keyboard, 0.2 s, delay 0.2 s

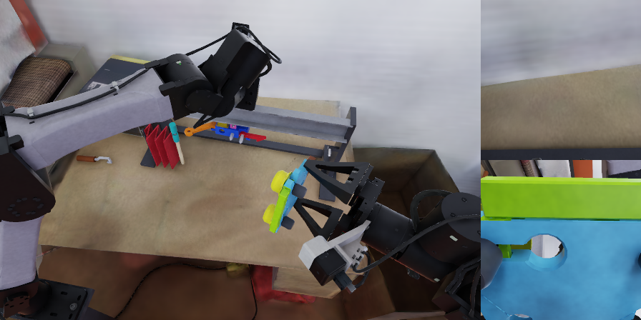R 98 380 222, -81 3 58, 7 -98 16, 81. L -3 420 503, 17 53 83, 97 4 -23, 24. Camera 673, 0 81 58, 100 0 0

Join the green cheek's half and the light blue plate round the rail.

R> x14 L> a2 f6 s1 k1 l1 x14
